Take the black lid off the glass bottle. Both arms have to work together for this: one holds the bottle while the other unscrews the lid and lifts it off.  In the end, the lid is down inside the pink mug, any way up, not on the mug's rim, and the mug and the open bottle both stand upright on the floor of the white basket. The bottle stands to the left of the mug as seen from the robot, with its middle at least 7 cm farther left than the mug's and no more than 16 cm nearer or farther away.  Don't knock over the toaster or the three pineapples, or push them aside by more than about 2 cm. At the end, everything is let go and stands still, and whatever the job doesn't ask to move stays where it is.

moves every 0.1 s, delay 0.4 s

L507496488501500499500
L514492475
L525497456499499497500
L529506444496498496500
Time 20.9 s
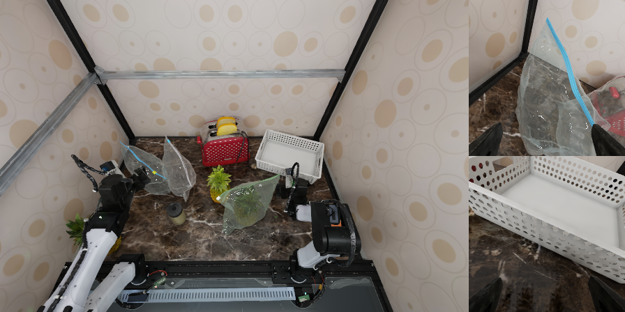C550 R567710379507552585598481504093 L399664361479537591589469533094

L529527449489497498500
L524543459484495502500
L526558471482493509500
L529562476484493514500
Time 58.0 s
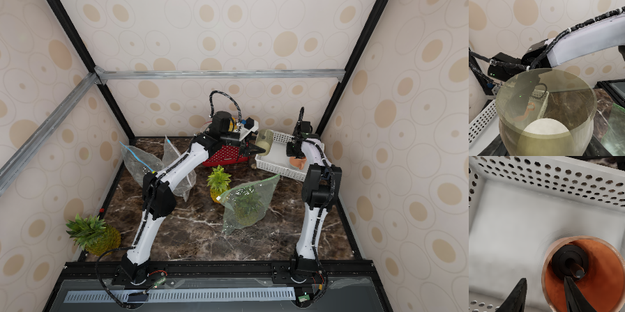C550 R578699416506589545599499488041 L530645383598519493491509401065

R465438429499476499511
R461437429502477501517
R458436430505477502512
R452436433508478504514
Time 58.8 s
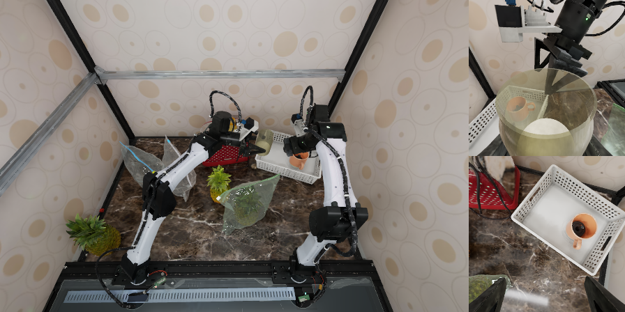C550 R561649382490585552596495527087 L530645383598519493492509401065

R459476505507494510500
R478492509502499508500
R487498508500500506500
R492496504501500505500
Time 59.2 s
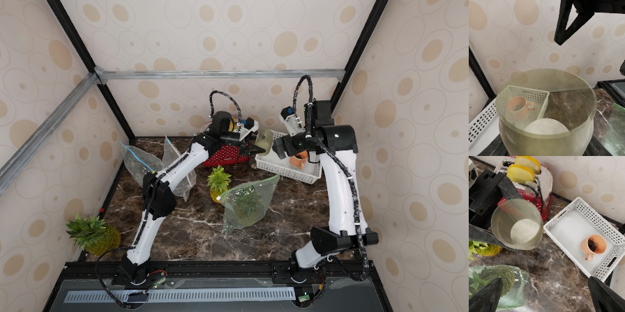C550 R543629370474575562589493546092 L530645383598519493492509401065

R493493500502500504500
R494492500502499504500
R494493499502499503500
R495493499502499503500
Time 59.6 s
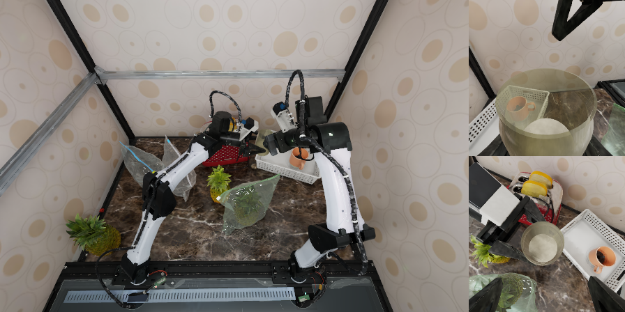C550 R537627372470572562588496548092 L530645383598519493492509401065

R496496499
R498497499
hold
hold
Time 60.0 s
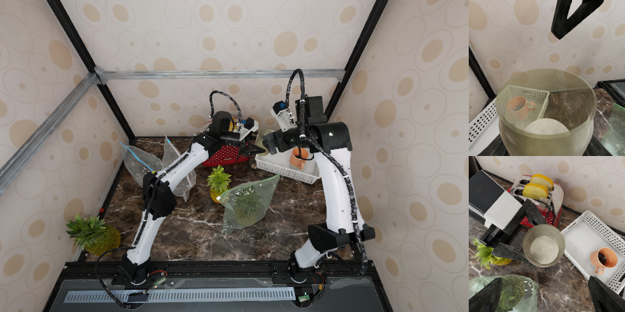C550 R536626372468571563588497548092 L530645383598519493492509401065

hold
R496506506
R493513514
R489523522
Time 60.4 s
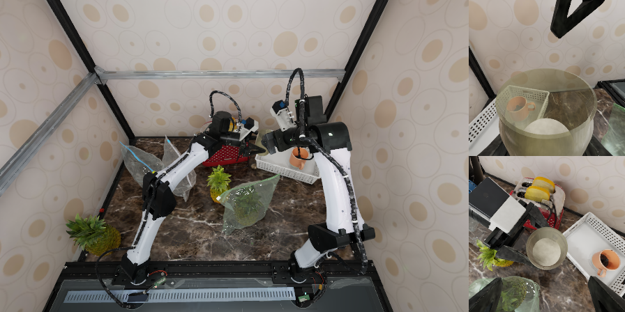C550 R535625372467570563588498548093 L530645383598519493492509401065

R488529527
R489526527
R491522527
R495517523502503499500
R498516519501503498500
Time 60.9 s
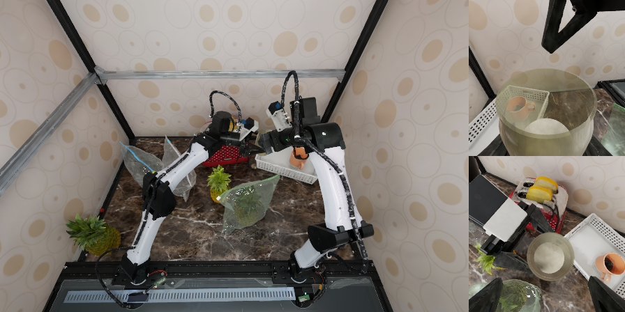C550 R532629375465570562587499549093 L530645383598519493492509401065

R500514514499503498500
R502511510499502498500
R503511507498502498500
R503510506498502498500
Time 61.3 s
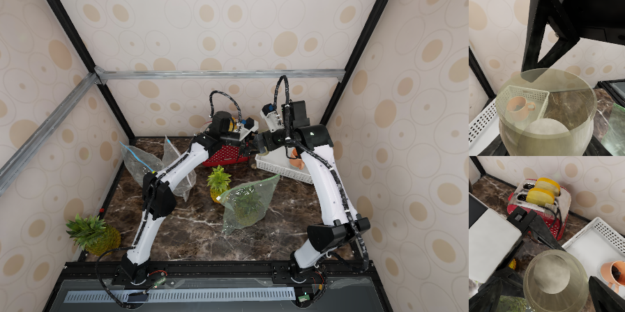C550 R528634381464569563587499550093 L530645383598519493492509401065

R503511505498502497500
R503511505498502497500
R503510504498502498460
R502508503498501498460
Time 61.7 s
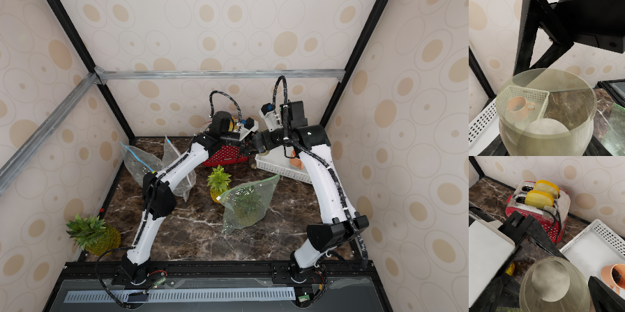C550 R528635382464568564587499549093 L530645383598519493492509401065

R501505501499500499472
R499504499498499500480
R499504499498499500480
R499504499498499500480
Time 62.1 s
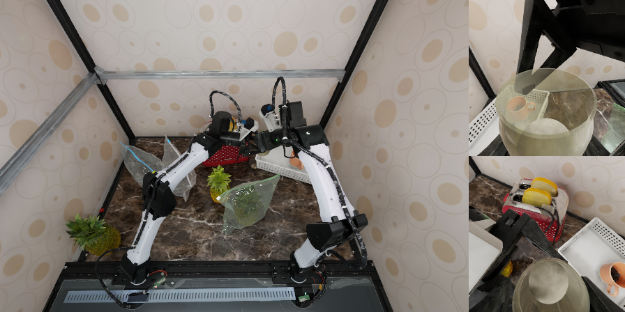C550 R528636384467569564588498548070 L530645383598519493492509401065

R499504499 L500500500500500499529
R499504499 L500499500500500499529
R499503499 L500500500499500500520
R500495498 L500504499
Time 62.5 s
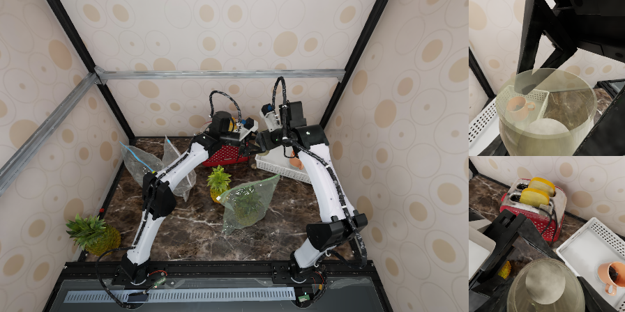C550 R529636384467569564588497547066 L530645383598519493491509401065

R500490498504500501490 L500505499497500502500
R500489499504500501490 L500505499497500502500
R511484500503502501490 L486503500
R522477502503504501490 L472499501
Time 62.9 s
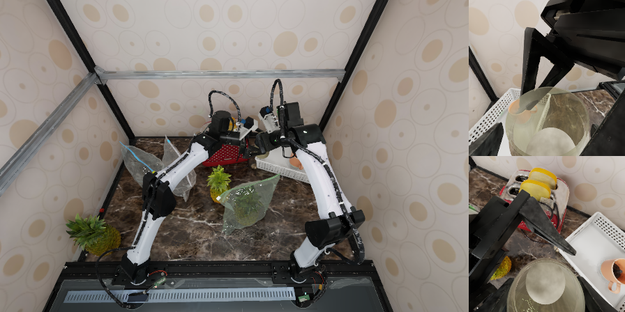C550 R528640384468573561588499548066 L530644384598517494492511401092

R534494520499513500490 L464497499
R542517539495522498490 L458488500
R543547554490529497490 L470483497503502498500
R543561561488534497490 L485486492504503498500
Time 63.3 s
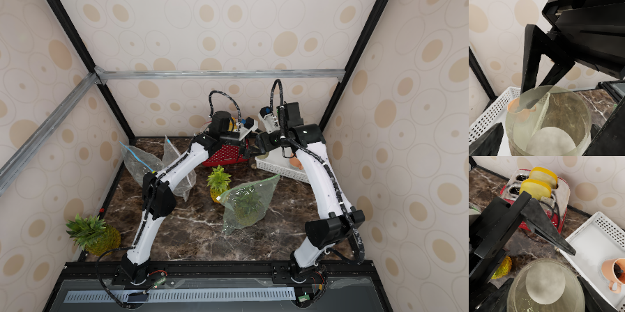C550 R529639384468572561588499548066 L529646383598519494492508401092

R544558563493537498490 L495494490503504499500
R545550562498539499490 L499500489501504499500
R546545561503539499490 L500500490501504499500
R546546561505539498490 L500498490501504499500
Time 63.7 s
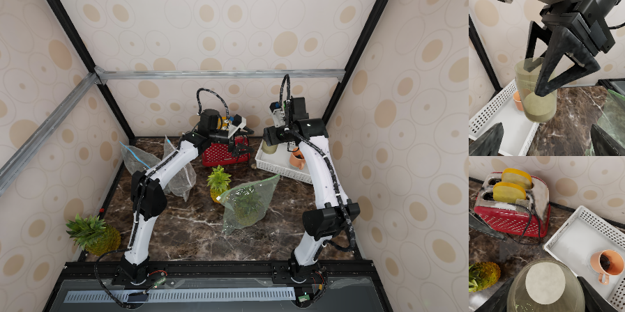C550 R539644393479576561595501532066 L518644387598519497496507400092

R542546556508536498490 L500493492502503499500
R539545551509532498490 L499492494503502499500
R530545537509524498490 L499494496
R523548525508517498490 L499498498
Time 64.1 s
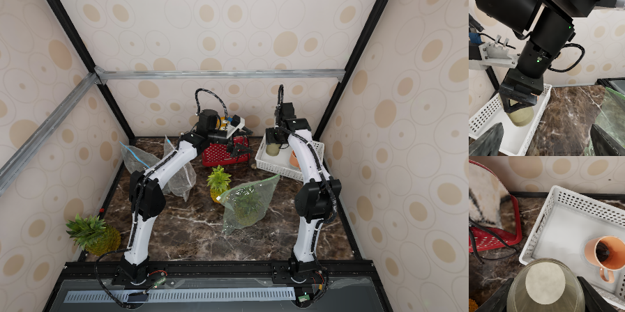C550 R548666410500583556600501500066 L518645386598519496495506400092

R518552516506511497490
R514551515506508497490 L500505501
R513537516506507497490 L501505502
R513526515506506497490 L501504502
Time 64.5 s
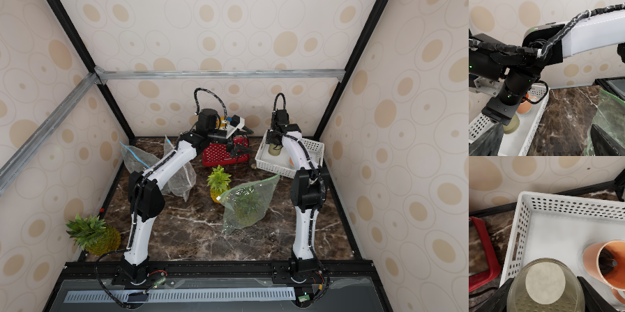C550 R555683422514581557597501475066 L518642384598518494492509401092

R513516513506506497490 L501504502
R513513509505506497490 L500503502
R513510507504506497490 L501503501
R513508505502505497490 L501503502
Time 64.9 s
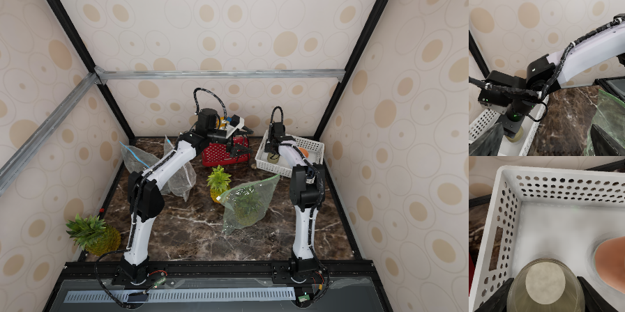C550 R556699423516581556596500472066 L517642384598518494492510401092

R513507504501505497490 L501503502
R513507504501505497490 L501502502
R513507503501505497490 L501502502
R513507503500505497490 L500502502
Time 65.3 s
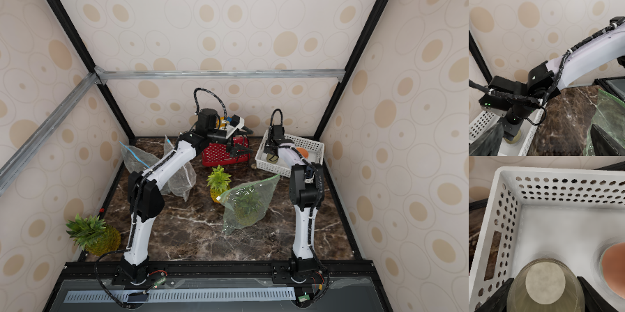C550 R556702425516579559596502471066 L517642384598518494492509401092

R512507502500505497490 L501502502
R509506500499503498490 L501502502
R504501500 L500502502
R502501500 L500502502
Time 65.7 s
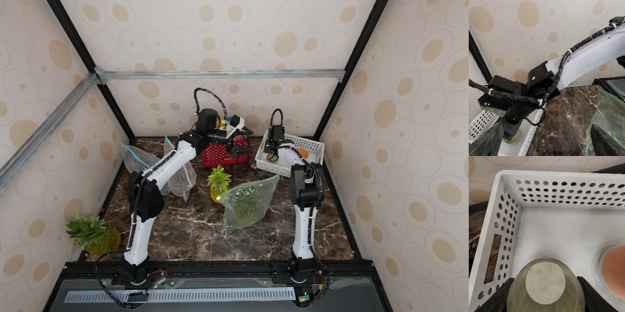C550 R556702426517578560596502470066 L517643384598518494492509401092

L501502502
L501501501
L500501502
L500501502
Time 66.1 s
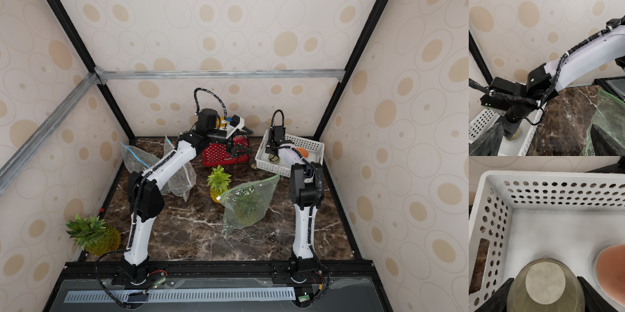C550 R559703426521578560595500467066 L517643384598518494492509401092

L501501501
L500502502
L500503501
L500502501
R499501498
R499501498
R499501498
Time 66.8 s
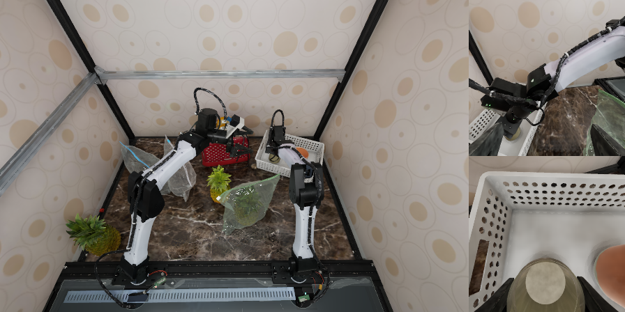C550 R559703426521577560594500467066 L517642384598518494492509401092

R499501498
R499501498
R499501498
R499501498
R499501498500500500517
R499501498500500500517
R499501498500500500514
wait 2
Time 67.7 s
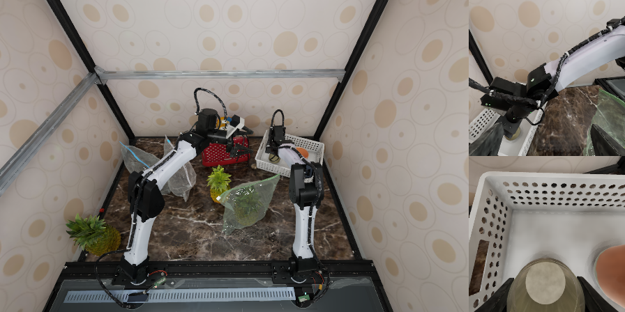C550 R559703426521577560594500467067 L517643384598518494492509401092

hold
R499486498
R498471496
R497447492
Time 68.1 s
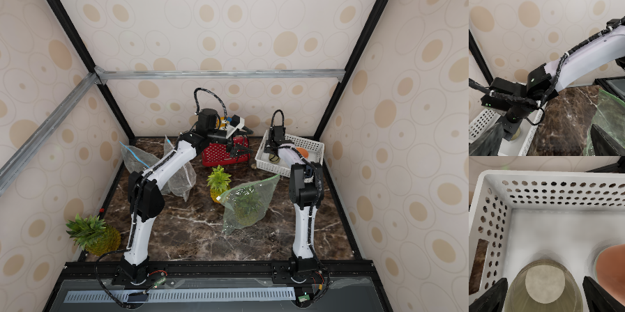C550 R559704426521578559594499467081 L517643384598518494492509401092

R496422490
R497425494505501501500
R496433493505500500500
R495452490
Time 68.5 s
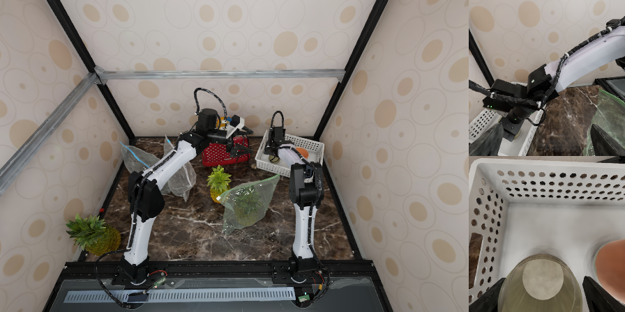C550 R559705424521580556594498467081 L517643384598518494492509401092

R495473490
R496481493
R496485496
R497483498
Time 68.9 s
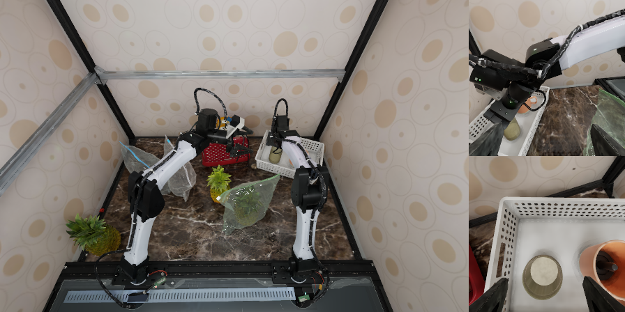C550 R559686424521578559594500466081 L517643384598518494492509401092

R497482500504500500500
R497481501504500500500
R497482501504500500500
R498483501504500500500
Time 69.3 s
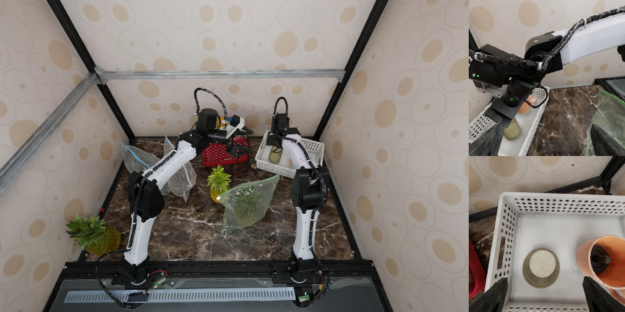C550 R559685421521580556594498467081 L517643384598518494492509401092

R499488500503500500500
R500495500
hold
R500503501
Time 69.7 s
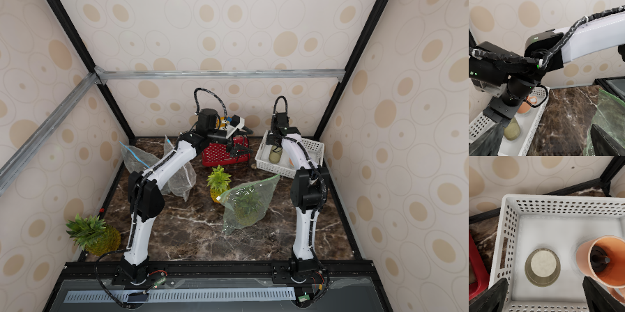C550 R558682422521579558594499467081 L517643384598518494492509401092

R500503501
R500503501
R500503501
R500503501
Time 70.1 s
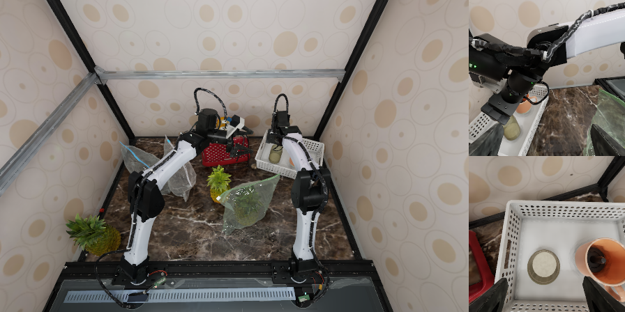C550 R558680421521578559594499467081 L517643384598518494492509401092

R500503501
R500502501
R500502501
R500502501
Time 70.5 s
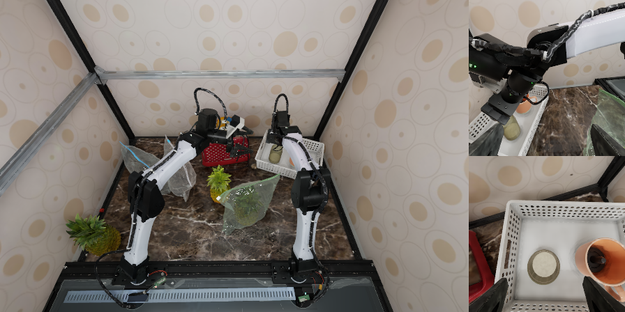C550 R558680421521578559594499467081 L517643384598518494492509401092

R500502501
R500502501
R500502501
R500502501
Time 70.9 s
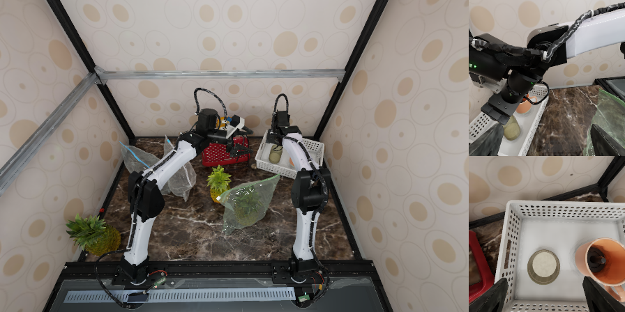C550 R558680421521578559594499467081 L517643384598518494492509401092

R500502501
R500502501
R500502500
R500502500
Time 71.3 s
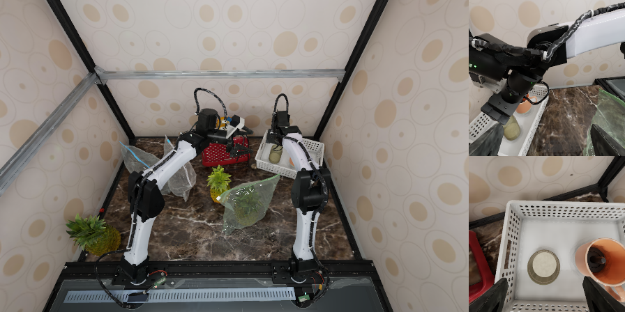C550 R558679421521578559594499467081 L517643384598518494492509401092

R500502500
R500502500
R500502500
R500502500
R500502500
R500502500
R500502500
done
